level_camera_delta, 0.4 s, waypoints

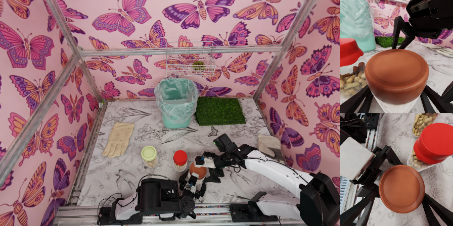R 148 787 278, -62 78 -7, -7 4 100, 94. L 119 830 271, 46 11 88, 89 -1 -46, 84. Camera 893, -1 77 63, 100 2 0

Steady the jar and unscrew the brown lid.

R480500504504489501501 L500504498498501503458
